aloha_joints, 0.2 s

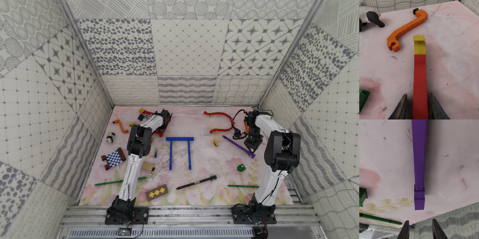R joints -6 114 89 -76 15 -50, 321 -383 69, -23 -24 -94, 71 -70 0, 30. L joints -17 149 120 -59 -57 -87, 511 301 18, 25 79 -56, 95 -31 -1, 31. Camera -118 57 881, 64 -1 -77, 0 -100 0
[-0.291, 2.599, 2.093, -1.034, -0.989, -1.527, 0.34, -0.100, 1.987, 1.545, -1.320, 0.259, -0.872, 0.33]

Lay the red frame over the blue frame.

[-0.293, 2.588, 2.088, -1.022, -0.996, -1.523, 0.34, -0.100, 1.987, 1.545, -1.320, 0.259, -0.872, 0.34]
